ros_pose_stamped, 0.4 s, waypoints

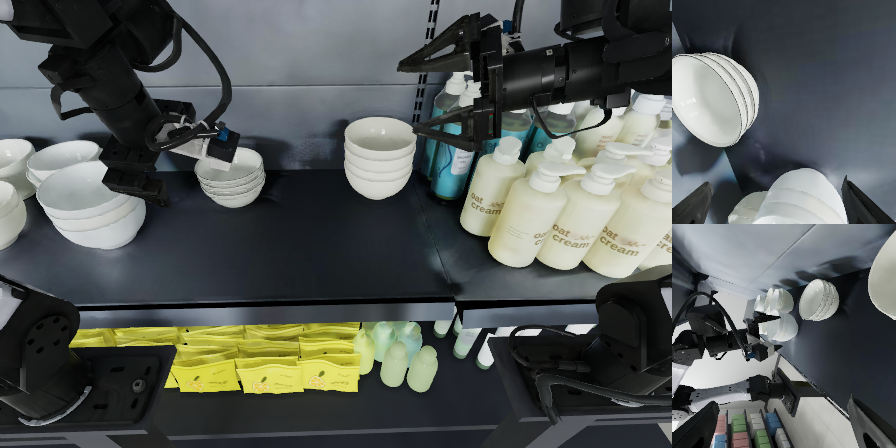R 225 -97 243, 32 90 -29, 26 -38 -89, 91. L 245 226 133, 36 -4 -93, -92 16 -36, 91. Camera -168 11 393, 75 -3 -66, -3 -100 0
right_pose: {position: {x: 0.2248, y: -0.0974, z: 0.2427}, orientation: {x: -0.804, y: -0.015, z: -0.211, w: 0.556}}
right_gripper: {position: 0.0908}
left_pose: {position: {x: 0.2453, y: 0.2265, z: 0.1330}, orientation: {x: -0.634, y: 0.751, z: -0.132, w: 0.128}}
left_gripper: {position: 0.0910}

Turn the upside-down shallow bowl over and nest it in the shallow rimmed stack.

right_pose: {position: {x: 0.2248, y: -0.0973, z: 0.2427}, orientation: {x: -0.804, y: -0.016, z: -0.212, w: 0.556}}
right_gripper: {position: 0.0914}
left_pose: {position: {x: 0.2529, y: 0.2228, z: 0.1451}, orientation: {x: -0.630, y: 0.751, z: -0.145, w: 0.135}}
left_gripper: {position: 0.0917}
